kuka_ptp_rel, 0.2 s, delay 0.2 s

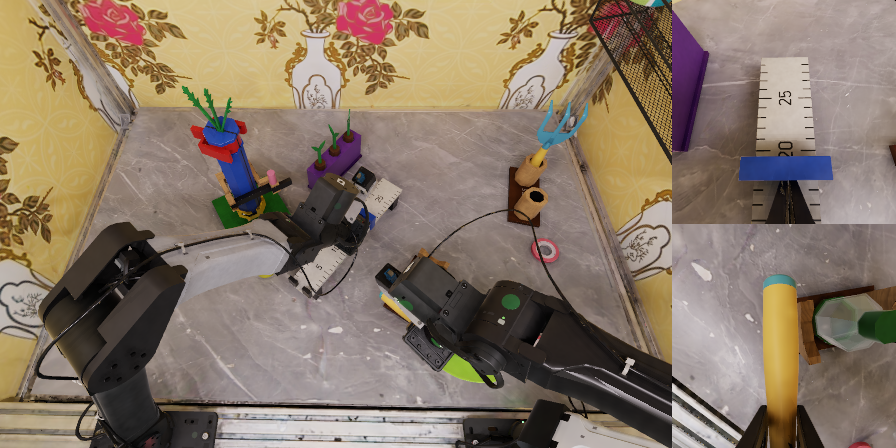R joints 52 69 49 -57 8 3, 163 -136 118, 26 10 -96, 72 -68 13, 19. L joints -42 113 67 0 -2 -3, 383 -29 72, 56 -44 -71, -62 -79 0, 0. Camera 10 -9 726, 49 3 -87, 2 -100 -2

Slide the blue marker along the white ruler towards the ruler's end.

R: PTP_REL {A1 -3.90, A2 2.43, A3 5.56, A4 -6.76, A5 2.15, A6 -6.55}
R: GRIP(0.0)
L: PTP_REL {A1 -0.10, A2 2.15, A3 3.26, A4 -1.17, A5 -0.16, A6 0.14}
